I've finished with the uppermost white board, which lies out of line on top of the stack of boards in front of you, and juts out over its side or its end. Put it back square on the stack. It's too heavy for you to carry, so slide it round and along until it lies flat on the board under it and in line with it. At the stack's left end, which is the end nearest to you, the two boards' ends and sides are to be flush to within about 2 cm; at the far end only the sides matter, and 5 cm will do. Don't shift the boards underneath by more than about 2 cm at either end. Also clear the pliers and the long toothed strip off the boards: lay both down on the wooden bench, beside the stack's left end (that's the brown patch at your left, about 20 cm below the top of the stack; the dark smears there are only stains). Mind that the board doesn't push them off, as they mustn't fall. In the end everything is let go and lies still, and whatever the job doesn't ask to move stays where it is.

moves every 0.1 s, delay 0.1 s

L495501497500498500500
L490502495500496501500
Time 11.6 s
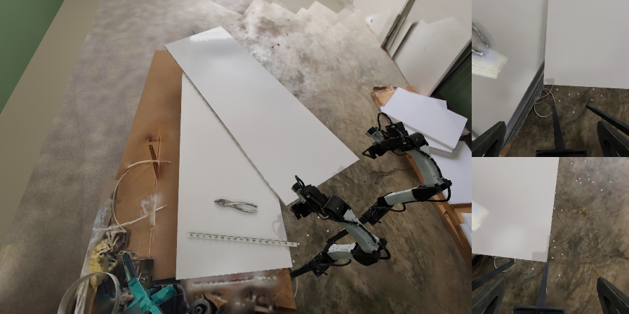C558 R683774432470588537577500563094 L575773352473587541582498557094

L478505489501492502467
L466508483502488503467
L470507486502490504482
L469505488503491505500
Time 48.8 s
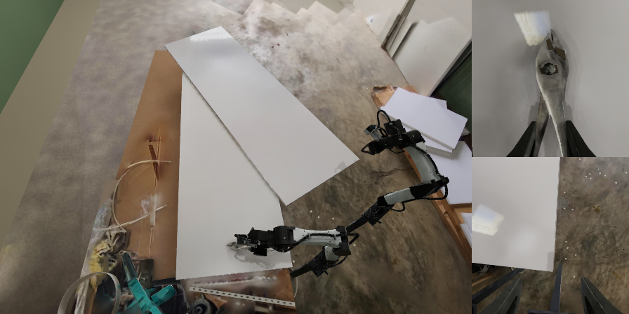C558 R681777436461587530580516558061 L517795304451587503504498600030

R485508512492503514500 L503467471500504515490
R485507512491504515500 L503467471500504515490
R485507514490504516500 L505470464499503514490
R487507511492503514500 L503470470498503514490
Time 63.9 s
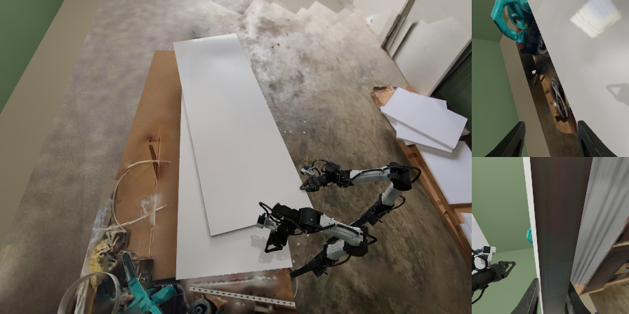C558 R587800382408522467521598507024 L534768300442567454528570566054

R479479502501510506490 L497501495495495502500
R479479502501510506490 L497501495495495502500
R480480502501510506490 L497501495496495502500
R483480504501509506490 L497502495496495502500
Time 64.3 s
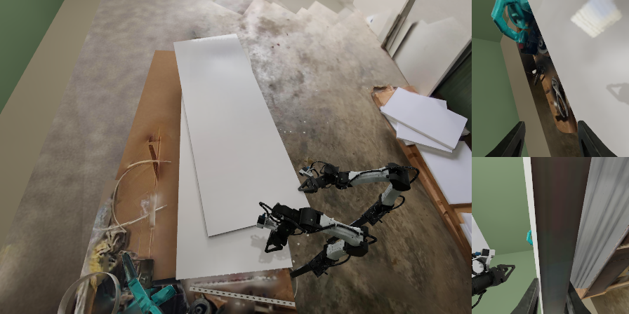C558 R585800380408522469521597507024 L534768300442567454528570566054

R486480506501509506490 L497502496496495502500
R487480507501508506490 L497502496496495502500
R487480507501508506490 L497502495496495502500
R487480507501508506490 L497502495496495502500
R487480507501508506490 L497502496496495502500
R487480507501508506490 L497502496496495502500
R487480507501508506490 L497502495496495502500
R487480507501508506490 L497502496496495502500
R487480507501508506490 L497502496496495502500
R487480507501508506490 L497502495496495502500
R487480507501508506490 L497502495496495502500
R487480507501508506490 L497502496496495502500
R487480507501508506490 L497502496496495502500
R487480507501508506490 L497502495496495502500
R487480507501508506490 L497502495496495502500
R487480507501508506490 L497502496496495502500
R487480507501508506490 L497501496496495502500
R487480507501508506490 L497502495496495502500
R487480507501508506490 L497502496496495502500
R487480507501508506490 L497502496496495502500
R487480507501508506490 L497502496496495502500
R487480507501508506490 L497502495496495502500
R487480507501508506490 L497502495496495502500
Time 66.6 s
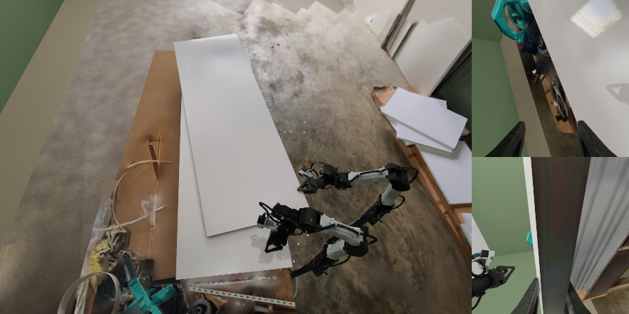C558 R584800379407522470521597507024 L534768300442567454527570566054

R487480507501508506490 L497502496496495502500
R487480507501508506490 L497503496496496502500
R487480507501508506490 L497503497496496501500
R487480507501508506490 L497503497497496501500
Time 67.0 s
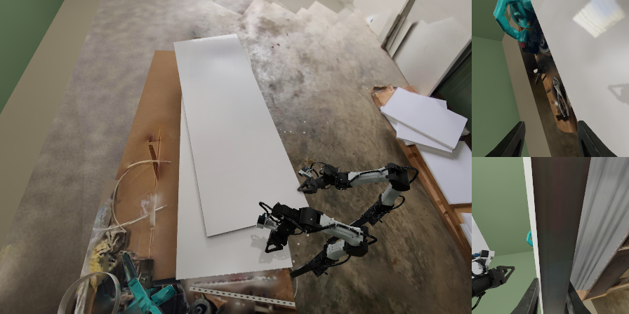C558 R584800379407522470521597507024 L534768300442566452526571566054

R487480507501508506490 L497501497497496502500
R487480507500508506490 L497501497497496502500
R494489503500504503490 L497501497497497502500
R500498500500500500490 L497501497497497501500
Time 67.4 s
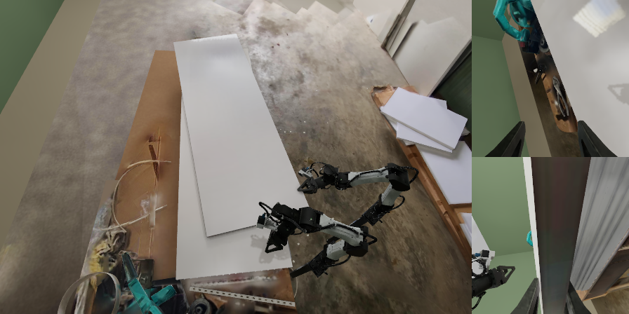C558 R584800379407522470521597507024 L534768300442566452526571566054

R500498500500500500533 L497501497497497501500
R500498500500500500533 L497501497497497501500
R499497501500501500527 L497502497497497501500
R499495501 L497501496497497501500
R498494501 L497502497497497501500
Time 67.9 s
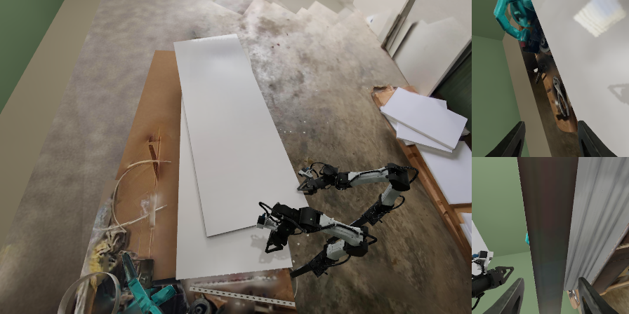C558 R584801379408524470523597506056 L534768299442566452526571565054

R498494501 L497502498498497501500
R498493501 L497502498498497501500
R504493503 L496502503497499501500
R510493505 L495502508496500501500
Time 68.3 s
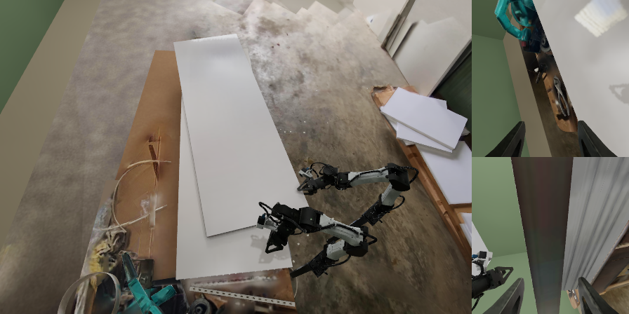C558 R584801379408524469523597506056 L534768299442565451525571565054

R524492511 L494502522494503502500
R536490514501501503500 L493503532492505502500
R531484514501501505500 L492504526493504501500
R524482521502504505500 L492505527492503501500
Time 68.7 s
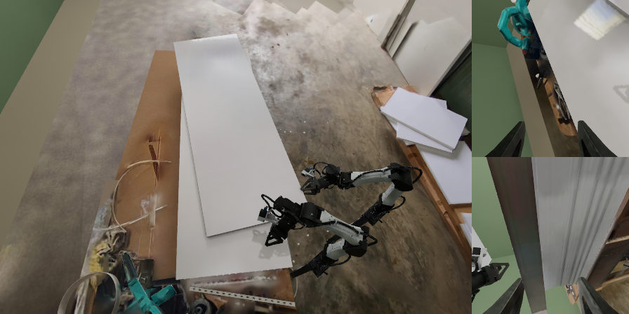C558 R589804381408526469526596505056 L535767306438563453528573562054

R519484527503506505500 L491505530491504502500
R519486530503507504500 L492504535491505503500
R518485537503509504500 L494502537491505503500
R516484540503510504500 L495501534491504504500
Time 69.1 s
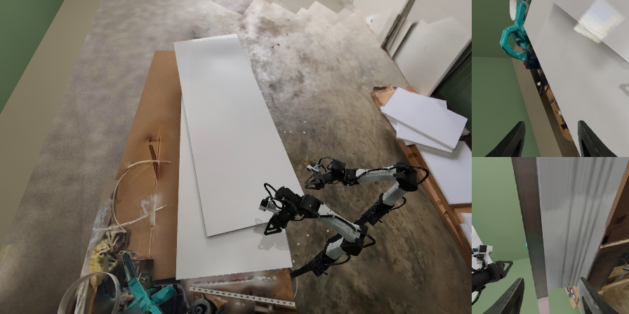C558 R596801390406525476525597503056 L535767318433560456534578553054

R515486542503511504500 L496500536491504505500
R512489531503509503500 L496498526493502505500
R514488531503509503500 L498497526493503506500
R516487534503511503500 L499496528493503506500
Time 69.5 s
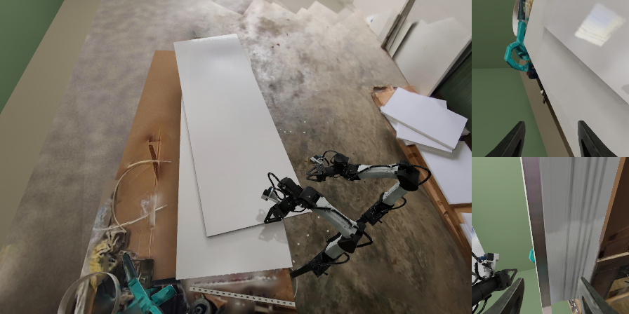C558 R600800403404524487524597501056 L536768330428556459537581545054

R518486541503513503500 L501497536492505507500
R516487534503511503500 L499499530493503506500
R517488534503512503500 L501499529493503506500
R518487536503513503500 L503496530494503507500
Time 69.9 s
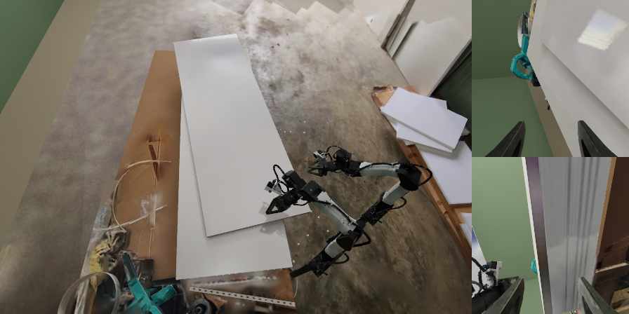C558 R604799414403523496523597499056 L538768340422551463538585538054

R522486542503515503500 L506495537493505508500
R519486535503513503500 L504497529494503507500
R521486535503513502500 L506498528494503507500
R522486535503513502500 L508498530494504507500
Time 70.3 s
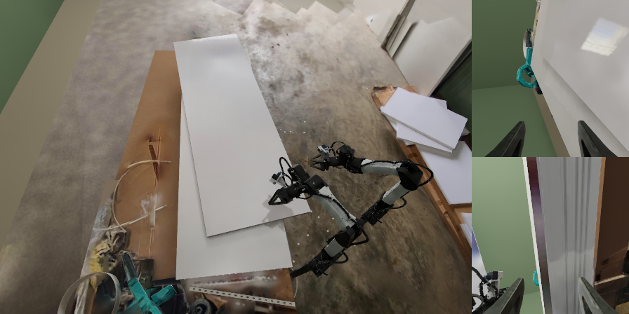C558 R609798425403523507523597497056 L542767350417546468537588532054

R526485539503515502500 L512497537493506508500
R522485533503513503500 L508498530494504507500
R523484532504513503500 L509500528494503507500
R525484533503514503500 L511500529494504508500
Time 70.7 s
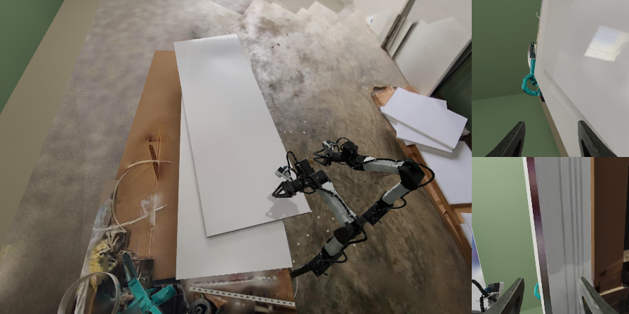C558 R614798435404523517523597495056 L546766359413542474536590525054

R530483538503516503500 L516501535494506508500
R526483532503513503500 L512502529494504507500
R527484530503513503500 L511504528495504507500
R529484530503514502500 L513505529495504507500
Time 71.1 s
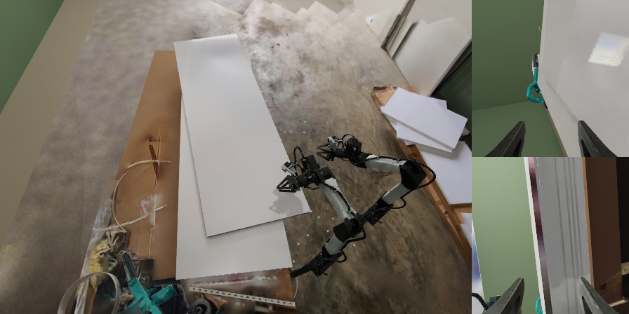C558 R622796446407523529522597493056 L553767369409538481534592518054

R533483534503516502500 L518506534496506507500
R528483528503513503500 L514507529496504506500
R529483528503513503500 L515508529496505506500
R531483528503514503500 L518508530497505507500
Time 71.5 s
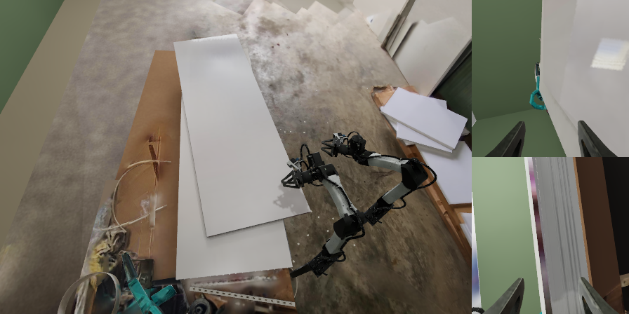C558 R629796454410523538521597492056 L559768377407535487534593513054

R536482531503515503500 L524509534497507507500
R533481527504514503500 L528512537497508508500
R526482520504512502500 L528514536497508508500
R520483514504509502500 L528514534497508508500
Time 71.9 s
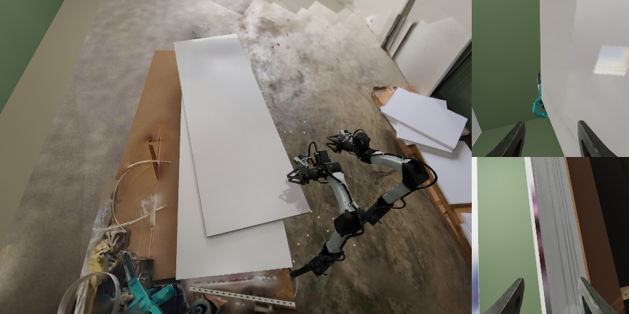C558 R639795463416522549520598489056 L568770386405533497532594507054

R514484509503507502500 L530516532496508508500
R510484506503505502500 L532518531495508508500
R508484505503505502500 L533519531495508508500
R507483504504504503500 L522517522496504508500
